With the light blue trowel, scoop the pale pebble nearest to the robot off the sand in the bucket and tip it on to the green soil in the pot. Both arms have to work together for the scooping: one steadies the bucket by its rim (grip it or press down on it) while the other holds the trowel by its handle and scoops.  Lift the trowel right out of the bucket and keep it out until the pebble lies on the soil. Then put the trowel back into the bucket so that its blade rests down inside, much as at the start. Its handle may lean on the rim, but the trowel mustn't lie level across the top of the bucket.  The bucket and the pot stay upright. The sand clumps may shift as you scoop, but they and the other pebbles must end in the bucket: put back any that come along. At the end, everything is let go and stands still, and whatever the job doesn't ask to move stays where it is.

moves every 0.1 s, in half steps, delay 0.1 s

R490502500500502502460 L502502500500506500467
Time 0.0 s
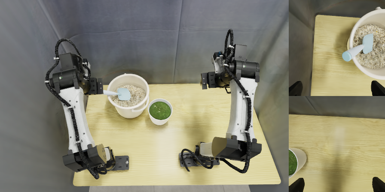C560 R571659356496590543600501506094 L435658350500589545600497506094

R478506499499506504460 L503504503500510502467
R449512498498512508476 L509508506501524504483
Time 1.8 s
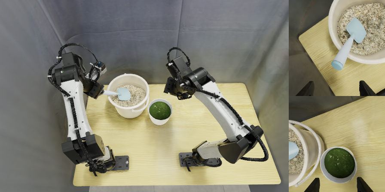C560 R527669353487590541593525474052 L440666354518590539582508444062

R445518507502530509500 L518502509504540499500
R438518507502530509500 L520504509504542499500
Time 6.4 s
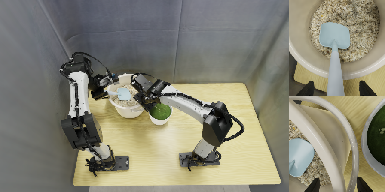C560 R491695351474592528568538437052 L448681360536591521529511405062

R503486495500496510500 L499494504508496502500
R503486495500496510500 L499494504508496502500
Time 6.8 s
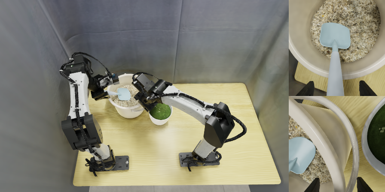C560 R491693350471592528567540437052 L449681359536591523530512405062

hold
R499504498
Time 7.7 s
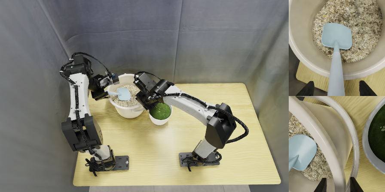C560 R491693350469591527567541438024 L449681360536590524531513406062

L493500502504500501460
L493496502504500501460
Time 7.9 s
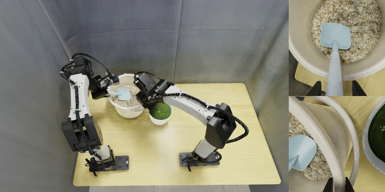C560 R491693350469591527567541438015 L449682359536590524531513406033

L493496502504500501477
R501500502500500498506 L494498500502500500480
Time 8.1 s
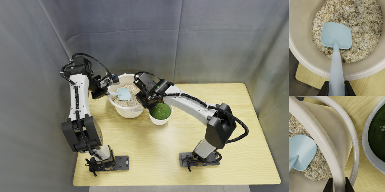C560 R491693350469591527566541438015 L449682360535590525531514406021

L494498500502500500480
L494498500502500500480
L490492500503502497490
L488488499504502491490
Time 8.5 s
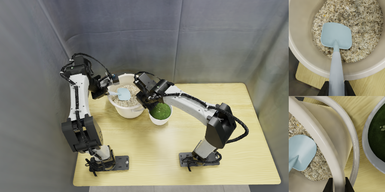C560 R491693350469591527566541438015 L448682360536590525531514406021

L488486499505504487490
L490484500504506484490
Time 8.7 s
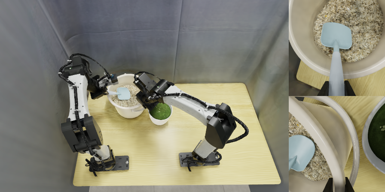C560 R491693350469591527566541438015 L447681360538589527531515406021

L502494500499510487490
L513500499495512488490
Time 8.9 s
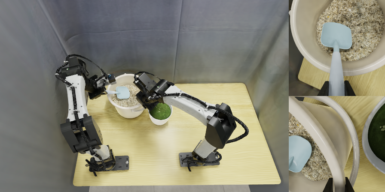C560 R491693350469591527566541438015 L446680360540587529531517406021

L523508500491512487490
L521510497491510487490
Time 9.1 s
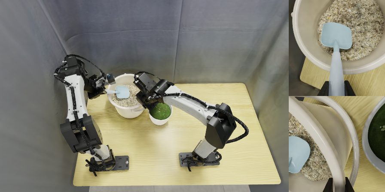C560 R491693350469591527566541438015 L446680360541586529530517406021

L523510498490510489490
L526512496488508489490
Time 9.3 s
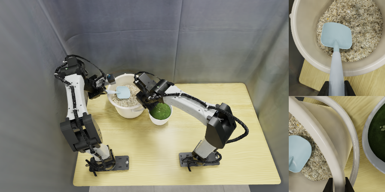C560 R491693350469591527566541438015 L446680360543586528529517406021

L528514495486508488490
L528516495486508490490
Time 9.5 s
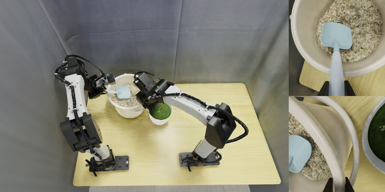C560 R491693350469591527566541438015 L447680361543586528528517405021

L526514494486508490490
L522512493488506491490
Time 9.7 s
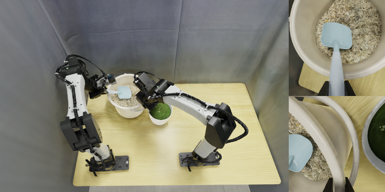C560 R491693350469591527567541438015 L448681361544586527527516405021

L518512494488506491490
L518512492488506491490
